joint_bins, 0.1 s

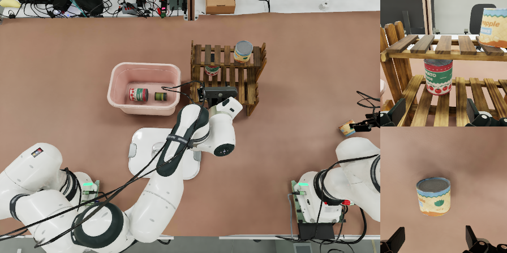R joints -73 -18 32 -168 62 144 58, 276 -726 113, 34 17 -93, -47 88 -1, 90. L joints 50 -80 -104 -105 -9 153 -83, 419 -89 207, 93 2 -37, 2 -100 0, 89. Camera -78 6 1063, 33 1 -94, 0 -100 -1

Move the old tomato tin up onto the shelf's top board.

128 127 128 128 128 127 127 255 134 126 127 133 128 129 127 254
